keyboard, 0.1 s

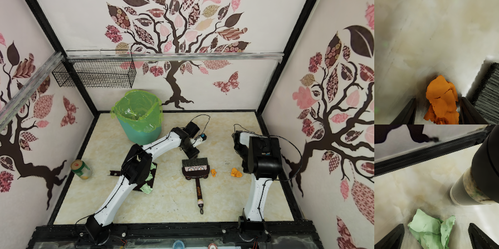R 371 872 432, 60 76 -24, -34 -3 -94, 84. L 31 887 533, 30 94 16, 51 -2 -86, 56. Camera 901, 0 76 65, 100 0 0

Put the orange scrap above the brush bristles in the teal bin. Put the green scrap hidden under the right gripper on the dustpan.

R> d1 f2 L> d1 f1
